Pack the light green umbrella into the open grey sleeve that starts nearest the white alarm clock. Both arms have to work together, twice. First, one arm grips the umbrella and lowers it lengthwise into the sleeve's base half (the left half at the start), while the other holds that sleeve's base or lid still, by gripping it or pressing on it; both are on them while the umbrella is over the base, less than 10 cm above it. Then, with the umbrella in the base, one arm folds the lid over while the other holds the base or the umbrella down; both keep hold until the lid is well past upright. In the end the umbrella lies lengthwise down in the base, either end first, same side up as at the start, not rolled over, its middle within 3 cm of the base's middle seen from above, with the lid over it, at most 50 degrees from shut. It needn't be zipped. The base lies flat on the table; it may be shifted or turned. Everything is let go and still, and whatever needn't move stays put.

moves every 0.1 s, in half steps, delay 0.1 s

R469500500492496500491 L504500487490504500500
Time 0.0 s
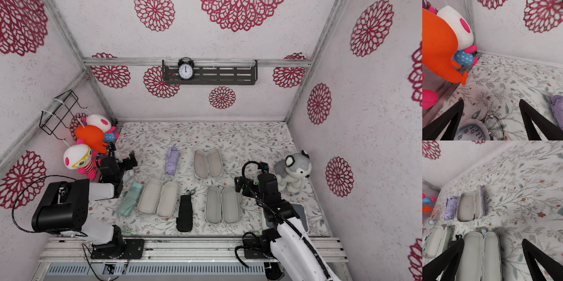C550 R538684345469560574589546500094 L389688384479531593597492525093

R439500500484494499491 L507500474480506500500
R417496502477492498495 L511494463474510501500
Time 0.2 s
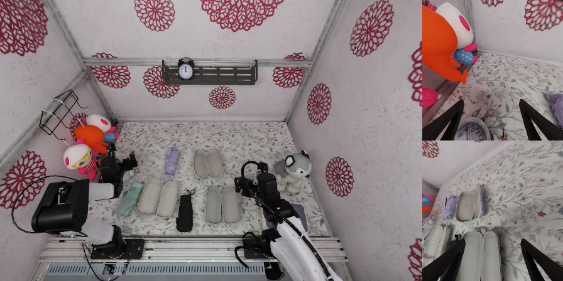C550 R534687344468565569590544500086 L390689382480536591597493524093

R414480509480498500490 L515490460470512504500
R421474514482502502490 L515498460466514503500
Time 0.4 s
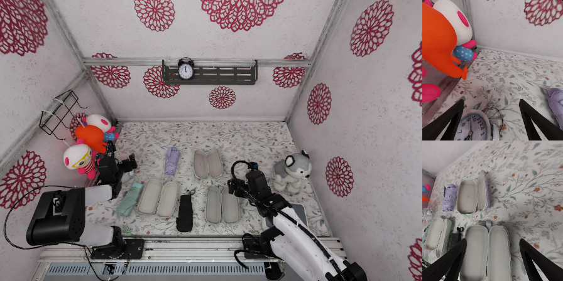C550 R526688344466572561591542501081 L391687379482540590597494522093

R421476512482502502495 L513504461462514503500
R420480510480502502491 L514508456462514501500
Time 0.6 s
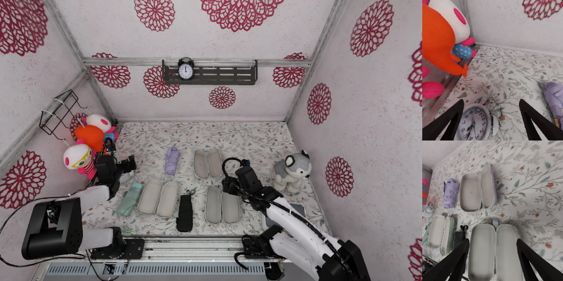C550 R519687345465575556591542500076 L392687377484547587598496520093

R418484506478502500491 L513506455462514501500
R417486502478500500494 L515506452462516501500
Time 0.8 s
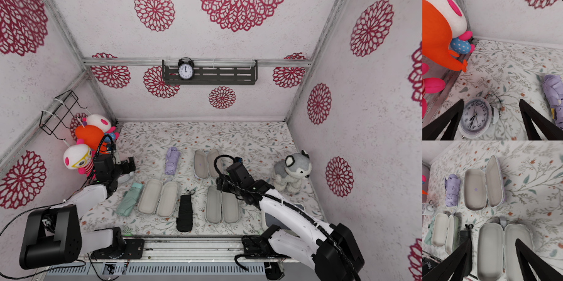C550 R512687345465579551591541499068 L393687374486555583598498518093

R414488501478498500490 L515502450462516503495
R414490501475498499490 L515500450462516503495
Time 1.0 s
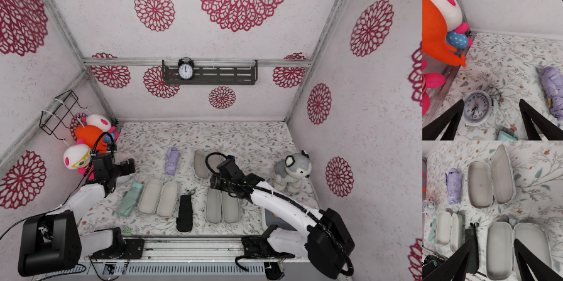C550 R505686346465582546591541498063 L393688371489562578599500515092

R414492499473496499495 L515498450464514503500
R413498495471494500490 L514498448464514501500
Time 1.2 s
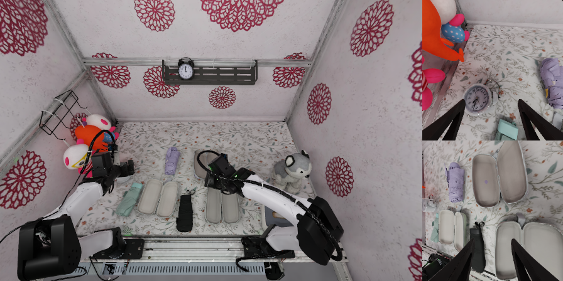C550 R498686347465585540592540496059 L394688368490569572599502511089

R415506490471494500491 L514496446464516501500
R416512488469492500495 L514494448465516501500
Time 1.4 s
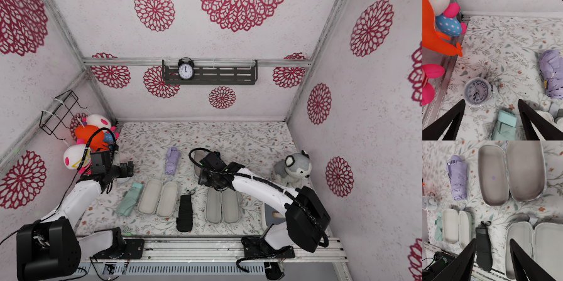C550 R491686347465587534592539495050 L395688364492575566600503508089

R418522486469492498490 L514492446466516503500
R418528486469492498490 L516494446465514501500
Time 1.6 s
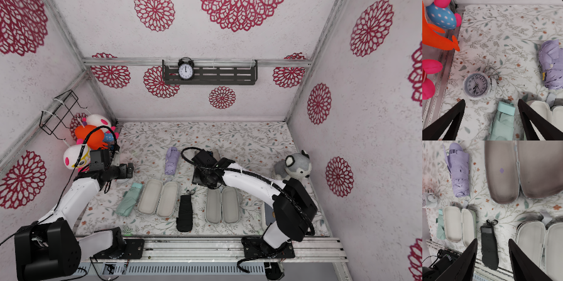C550 R484688347464590527592538495046 L396687361494580560600504505089

R422532485469492498495 L516496446465514501500
R421536483469490498491 L516498448464514501495
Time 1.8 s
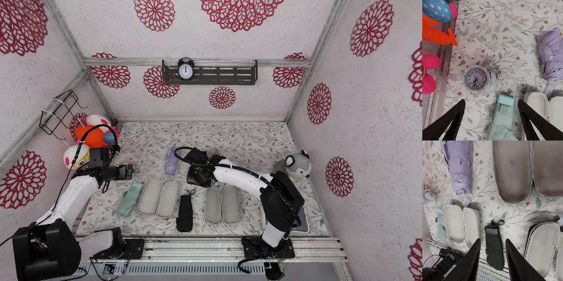C550 R478691348465591520593537494041 L397687358495584553600504502089

R422538485469490498491 L516504446462516501495
R421540483469490498494 L516508446462516501500
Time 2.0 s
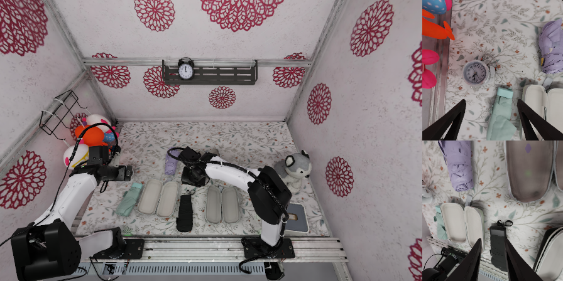C550 R472694348465593513593536494033 L398687355496589546600504499084

R447526482475494499500 L517512440458518502500
R476512480484496499500 L517514433454518503500
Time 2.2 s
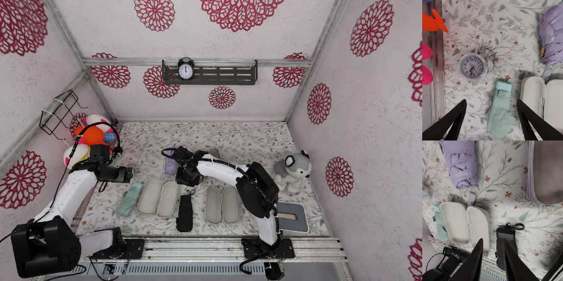C550 R466698348465593507593535494032 L399688351498593538600504495084

R496500480489498498500 L517516433452518503500
R495494487494498499500 L514516436456516503500
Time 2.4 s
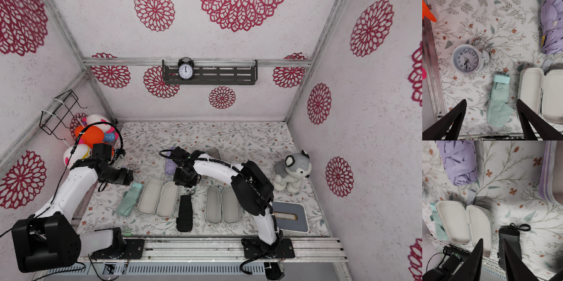C550 R466699347465594504593535493032 L400689348500596527599503490084

R494494491 L511512443462514501500
R495494493 L506504458474510501500
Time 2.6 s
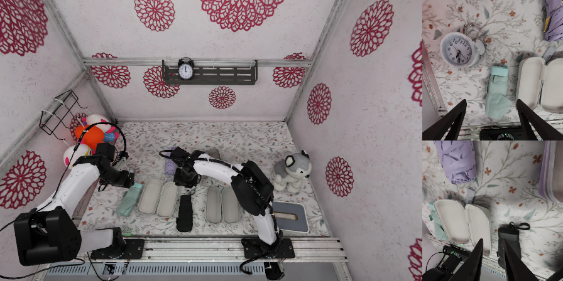C550 R466699347466594504594535493032 L401691344500598517599502487084

R495494493 L506500466478510502500
R495494493 L504500471480510502500
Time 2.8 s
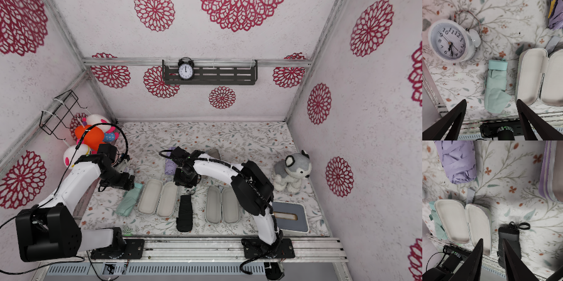C550 R466699347466594504594535493032 L402692341501599512599501485084

R495494493 L505500473480510502500
R495494493 L503502473480508502500
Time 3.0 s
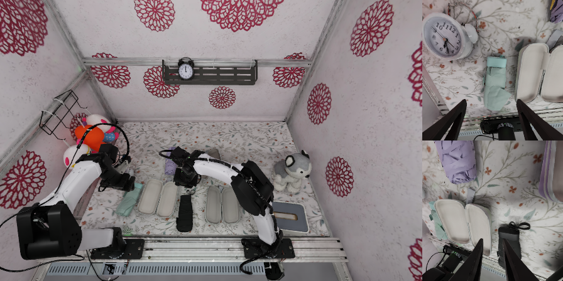C550 R466699346466594504594535493032 L402693340501600508599501483084

R495494493 L505500473482508502500
R495496493 L505500473482508502500
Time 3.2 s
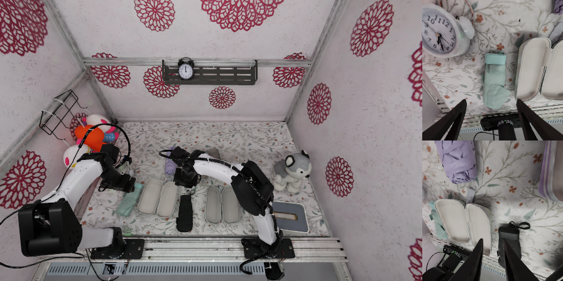C550 R465698346465594503593535493032 L403694339500600505598500482084

R497500495 L504496477484508503500
R497504495 L500494482488506502500
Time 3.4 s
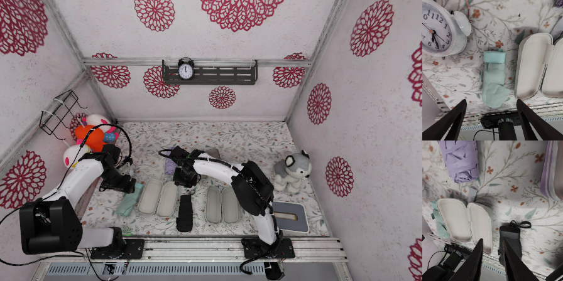C550 R465698346465594503593535493032 L403694338500600501598500481084

R500504498 L500492488492504502500
L498492490494504501500
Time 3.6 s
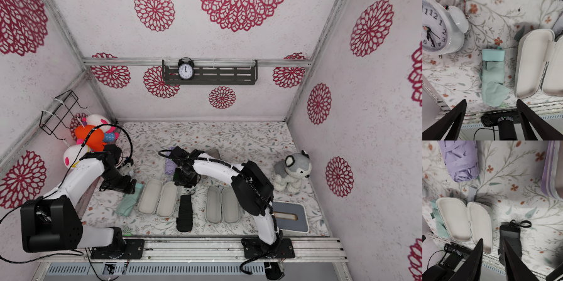C550 R465698346465594503593535493032 L403694337500600500598500480084

L498492490
L498492490
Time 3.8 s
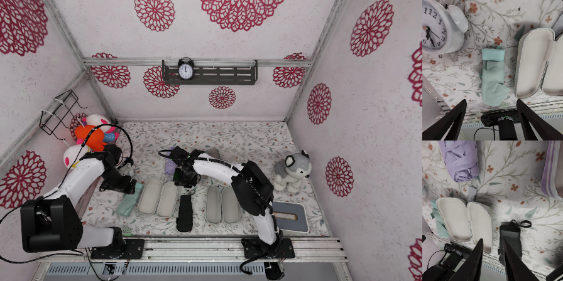C550 R465698346465594503593535493032 L403694337500600500598500480084

R498504498 L498492490
L498492490
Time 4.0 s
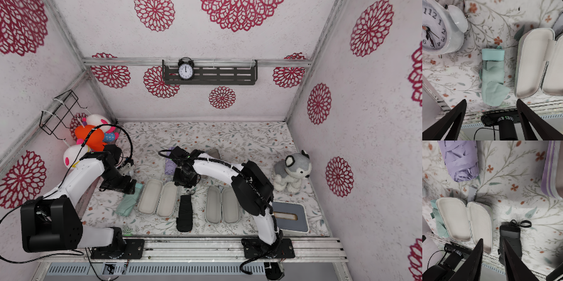C550 R465698346465594502593535493032 L403694337500600500598500480084

L500492490
L500492492
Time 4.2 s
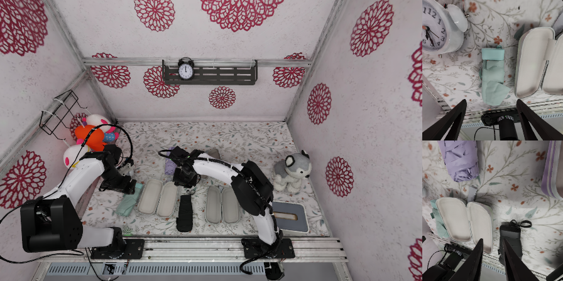C550 R465698346465594502593535493032 L403694337500600499598500479084

L499494494
L499496496
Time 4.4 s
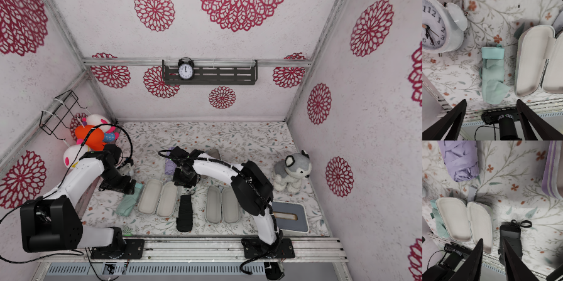C550 R465698346465594502594535493032 L403693337500600499598500479084

L500496498
hold
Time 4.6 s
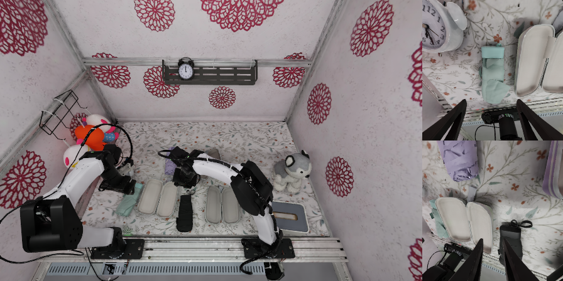C550 R465698346465594502594535493032 L403693337500600499598500479084

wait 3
R491524498 L501528496500500500494
R483546497 L503560495500502500494
